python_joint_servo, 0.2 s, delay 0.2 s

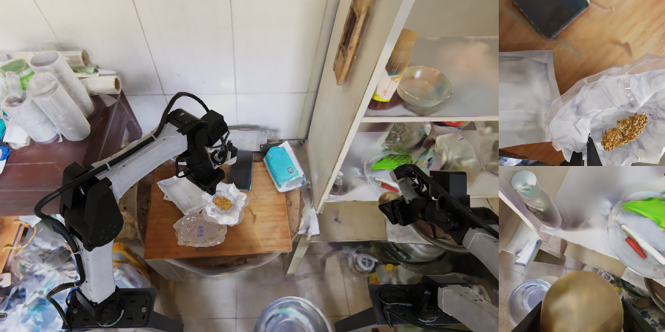R joints 0 55 30 -31 -11 -17, 252 -365 99, 56 20 -80, 35 -94 1, 64. L joints -37 116 104 -80 13 5, 284 142 133, -14 -15 -98, -65 -73 21, 3. Camera -103 29 842, 55 1 -84, -1 -100 -2
right.servo_j([-0.002, 0.957, 0.528, -0.535, -0.197, -0.297])
right.gripper.move(0.064)
left.servo_j([-0.647, 2.032, 1.821, -1.394, 0.220, 0.095])
left.gripper.move(0.003)

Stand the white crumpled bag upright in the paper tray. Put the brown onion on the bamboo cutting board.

right.servo_j([0.367, 0.969, 0.487, -0.513, -0.059, -0.085])
right.gripper.move(0.054)
left.servo_j([-0.543, 2.043, 1.816, -1.401, 0.221, 0.154])
left.gripper.move(0.000)
